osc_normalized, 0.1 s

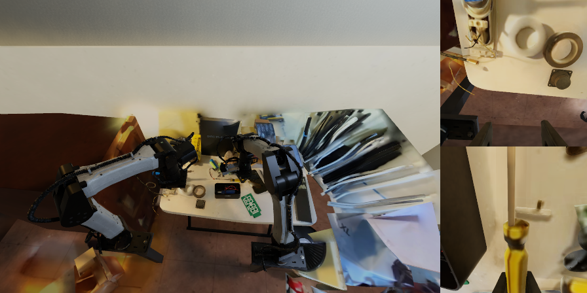R 313 -164 18, -24 -2 -97, 97 4 -24, 16. L 190 118 136, 0 0 -100, 9 -100 0, 45. Camera -126 -69 826, 62 3 -79, 8 -100 2

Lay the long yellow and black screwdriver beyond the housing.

[-0.001, -0.002, 0.000, 0.000, 0.000, 0.000, 0.80, 0.000, 0.000, 0.000, 0.000, 0.000, 0.000, 0.03]
